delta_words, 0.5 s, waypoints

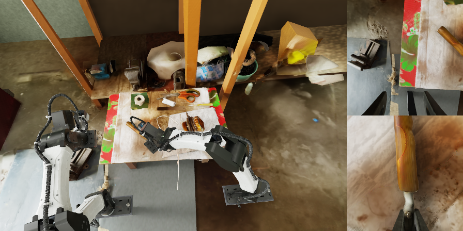R -132 884 355, -38 86 33, 67 1 74, 13. L -373 732 308, -5 91 41, 100 1 10, 50. Camera 904, -2 87 50, 100 3 0

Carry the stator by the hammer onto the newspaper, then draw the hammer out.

R left 7 down 2 away 8 tipaway 3 cw 1 tipleft 1 close 13 L right 0 open 1
